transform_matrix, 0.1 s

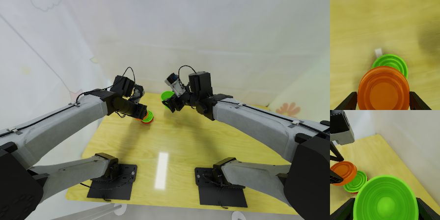R 317 -9 162, 51 69 -51, 81 -59 1, 80. L 270 142 97, 41 -19 -89, -31 -95 6, 69. Camera -45 -15 575, 57 5 -82, 5 -100 -3
right matrix: 0.292 0.809 0.510 0.317 0.417 -0.587 0.694 -0.009 0.861 0.010 -0.509 0.162; gripper: 0.080
left matrix: 0.858 -0.308 0.410 0.270 -0.250 -0.949 -0.191 0.142 0.448 0.061 -0.892 0.097; gripper: 0.069

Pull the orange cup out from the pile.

right matrix: 0.300 0.811 0.502 0.311 0.419 -0.585 0.695 0.009 0.857 0.002 -0.515 0.157; gripper: 0.076
left matrix: 0.870 -0.316 0.378 0.257 -0.208 -0.931 -0.299 0.156 0.447 0.181 -0.876 0.122; gripper: 0.064
